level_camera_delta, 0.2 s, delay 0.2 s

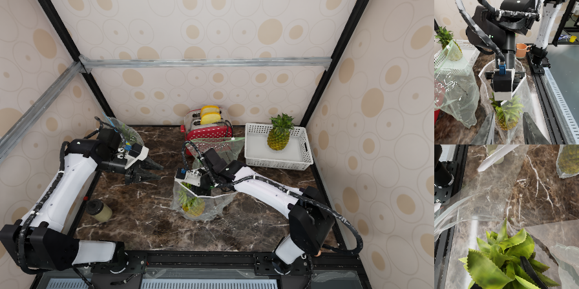R -110 694 343, -69 73 2, 4 2 100, 29. L -202 554 340, 93 37 -3, -3 1 -100, 32. Camera 878, -1 77 64, 100 1 0

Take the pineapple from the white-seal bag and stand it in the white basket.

R510471500500501499471 L509503503500500499496
